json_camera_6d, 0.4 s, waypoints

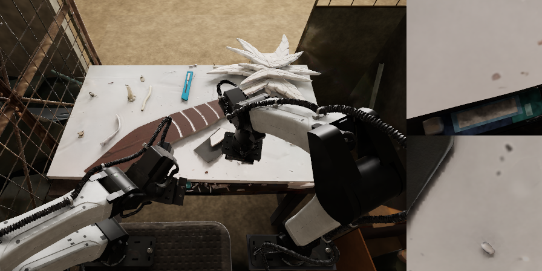R 99 69 754, -4 50 87, 98 19 -7, 29. L -99 139 720, 23 14 96, 96 13 -25, 93. Camera 705, -1 -55 -84
{"right": {"position": [0.099, 0.069, 0.754], "rotation": [0.201, -0.847, 0.492, 0.979, 0.193, -0.067], "gripper": 0.029}, "left": {"position": [-0.099, 0.139, 0.720], "rotation": [0.159, -0.982, 0.100, 0.959, 0.130, -0.252], "gripper": 0.093}}

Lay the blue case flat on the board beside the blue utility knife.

{"right": {"position": [0.103, 0.069, 0.748], "rotation": [0.168, -0.868, 0.467, 0.985, 0.168, -0.041], "gripper": 0.028}, "left": {"position": [-0.099, 0.139, 0.720], "rotation": [0.159, -0.982, 0.100, 0.959, 0.130, -0.253], "gripper": 0.094}}
